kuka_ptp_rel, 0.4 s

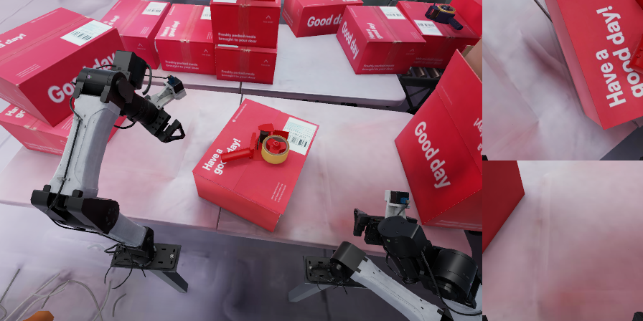R joints 51 8 51 -90 42 34, 109 -354 234, 84 -3 -54, -2 -100 2, 95. L joints -5 83 107 -89 19 32, 283 230 337, 37 -36 -86, -66 -75 2, 95. Camera -184 10 864, 57 2 -82, 7 -100 3

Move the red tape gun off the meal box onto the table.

L: PTP_REL {A1 -6.47, A2 4.58, A3 3.43, A4 1.41, A5 2.45, A6 3.06}
